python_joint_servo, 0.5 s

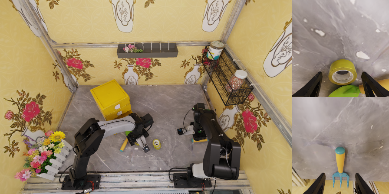R joints -9 81 56 -63 8 -100, 226 -365 84, 0 -14 -99, 100 1 0, 51. L joints -54 119 86 -57 0 95, 228 -4 23, 0 1 -100, -52 86 1, 72. Camera -131 -62 885, 65 0 -76, -1 -100 -2
right.servo_j([-0.160, 1.417, 0.970, -1.098, 0.131, -1.738])
right.gripper.move(0.051)
left.servo_j([-0.943, 2.077, 1.501, -1.001, 0.002, 1.665])
left.gripper.move(0.072)

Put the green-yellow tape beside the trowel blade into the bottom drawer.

right.gripper.move(0.050)
left.servo_j([-0.942, 2.075, 1.474, -0.965, 0.003, 1.674])
left.gripper.move(0.062)
